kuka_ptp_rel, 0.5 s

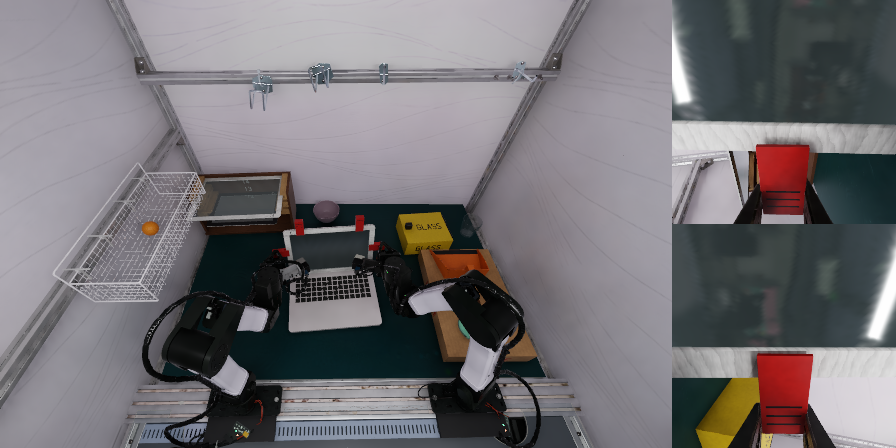R joints 34 106 40 53 31 -83, 429 -114 128, 98 6 -17, 17 1 98, 26. L joints -17 91 23 57 -23 83, 401 254 129, 98 11 -17, -17 -1 -98, 27. Camera -134 52 890, 66 0 -75, -1 -100 0

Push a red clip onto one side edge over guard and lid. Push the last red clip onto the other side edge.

R: PTP_REL {A1 -0.03, A2 0.01, A3 -0.04, A4 0.08, A5 -0.08, A6 0.24}
R: GRIP(0.0)
L: PTP_REL {A1 0.15, A2 -0.20, A3 0.01, A4 -0.21, A5 0.40, A6 0.33}
L: GRIP(0.0)
